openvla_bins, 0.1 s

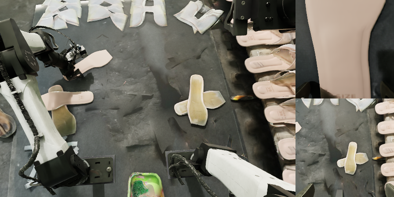R 203 -147 312, -3 -18 98, 100 -5 3, 94. L -351 -148 808, 26 12 96, 55 80 -25, 93. Camera 749, 3 -30 -95

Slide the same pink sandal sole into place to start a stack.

128 128 128 128 128 128 255 128 128 128 128 129 128 244
